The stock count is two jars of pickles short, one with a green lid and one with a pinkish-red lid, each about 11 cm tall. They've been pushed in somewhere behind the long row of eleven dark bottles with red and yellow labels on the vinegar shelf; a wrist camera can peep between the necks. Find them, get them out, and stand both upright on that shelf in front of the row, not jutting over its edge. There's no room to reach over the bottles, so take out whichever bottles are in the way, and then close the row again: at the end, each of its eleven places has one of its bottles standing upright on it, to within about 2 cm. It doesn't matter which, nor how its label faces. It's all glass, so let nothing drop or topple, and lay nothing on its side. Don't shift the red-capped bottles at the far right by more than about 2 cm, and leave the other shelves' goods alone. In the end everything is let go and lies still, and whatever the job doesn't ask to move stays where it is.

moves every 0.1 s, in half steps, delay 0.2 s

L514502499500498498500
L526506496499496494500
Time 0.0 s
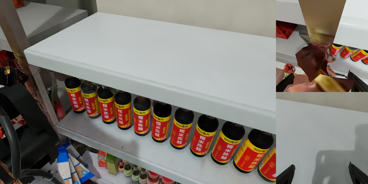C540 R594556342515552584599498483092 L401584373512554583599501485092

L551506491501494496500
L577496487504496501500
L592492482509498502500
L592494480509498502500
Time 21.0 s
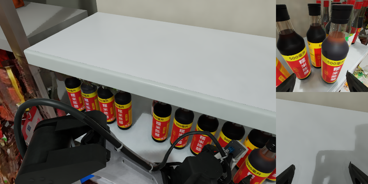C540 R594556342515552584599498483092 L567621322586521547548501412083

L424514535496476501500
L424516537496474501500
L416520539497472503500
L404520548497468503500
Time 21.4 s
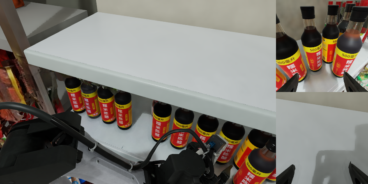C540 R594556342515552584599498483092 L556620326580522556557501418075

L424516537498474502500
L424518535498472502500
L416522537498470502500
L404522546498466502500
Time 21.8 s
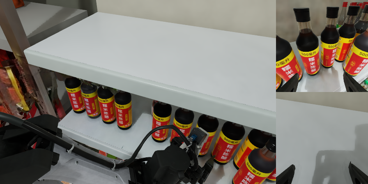C540 R594556342515552584599499483092 L545620333573521565567501425075

L424520535498472502500
L424522535498472502500
L416524537498470502500
L403524544498466502500
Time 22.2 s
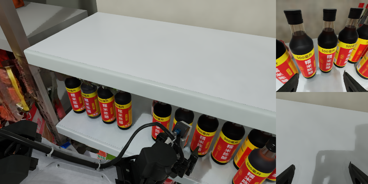C540 R594556342515552584599499483092 L535619339563520575576501435075

L425522531498474502500
L432526534498474502500
L436530537497474503500
L435532539497474505500
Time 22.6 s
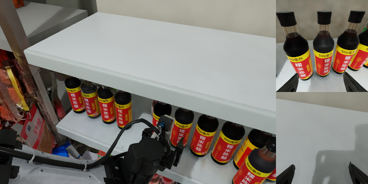C540 R594556342515552584599499483092 L524619345553519583584500446075

L444526533498478502500
L454526523498484502500
L471526519497490503500
L483528516497494503500
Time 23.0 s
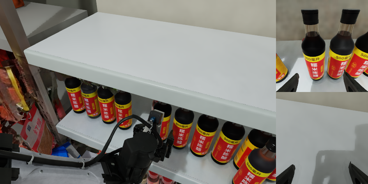C540 R594556342515552584599499483092 L517620352542519588590500457075

L493530514
L498530511495500505500
L502528510495502505500
L505520511
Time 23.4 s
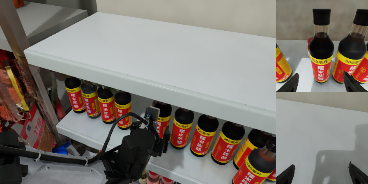C540 R594556342515552584599499483092 L514621356538519590592500461075

L506514511
L506508507
L505502503
L504500501
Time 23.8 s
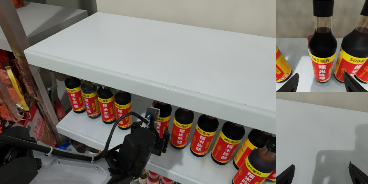C540 R594556342515552584599499483092 L514624358538522590592501461075

hold
hold
hold
L509502512
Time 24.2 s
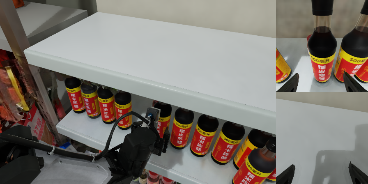C540 R594556342515552584599499483092 L515624358538522590592501461075

L514506526
L521510538
L524512542
L523512538
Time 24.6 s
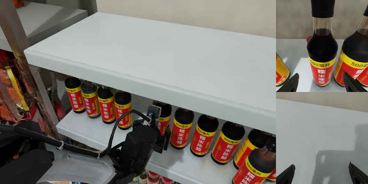C540 R594556342515552584599499483092 L516624361538521590592500461075

L520512535
L519512529
L516512527
L516510525
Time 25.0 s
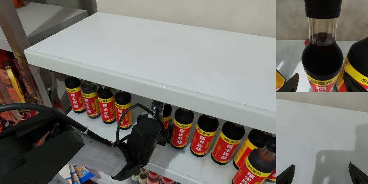C540 R594556342515552584599499483092 L519626368537522590592500462075

L516510527
L512506518
L506506509
L502504502500502500460
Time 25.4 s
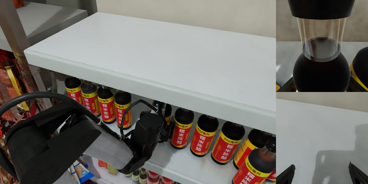C540 R594556342515552584599499483092 L522627373538522590592501461075

L504504499500500500460
L502504500500500500460
L502504500500500500460
L502504500500500500460
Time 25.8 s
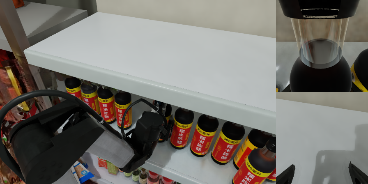C540 R594556342515552584599499483092 L522627374538522590592501461064

L505466503507498492490
L508430507513496485490
L504406501516496480490
L501382496521494475490
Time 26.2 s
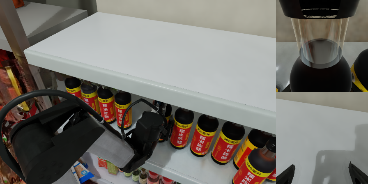C540 R594556342515552584599499483092 L522627374538522590592501461064

L496382491521494475490
L493382487523494474490
L491392479519494475490
L490404472518496478490
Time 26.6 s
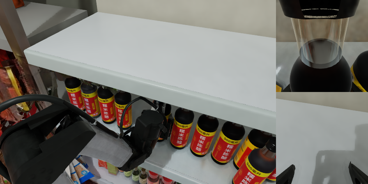C540 R594556342515552584599499483092 L521624373538522590592501461064

L486416464516496480490
L482424457514496480490
L479436443511498483490
L479442435510500481490
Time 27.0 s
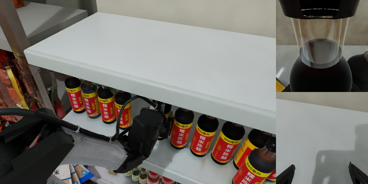C540 R594556342515552584599499483092 L520619369539519590592500461064

L494442426512506479490
L507444421509510477490
L513448428507510478490
L529450436507510478490
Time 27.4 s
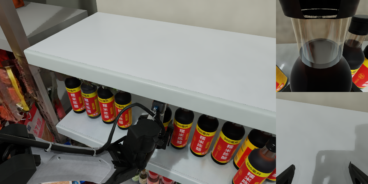C540 R594556342515552584599499483092 L520618358543520588589502455064

L541450446507510478490
L554452447505512478490
L540454467505506478490
L543448474505506478490
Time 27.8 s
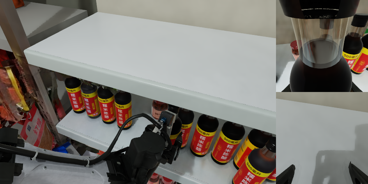C540 R594556342515552584599499483092 L526617347554519582584501445064

L552436476505508474490
L567432471505512474490
L579422466504516472490
L588414464506518470490
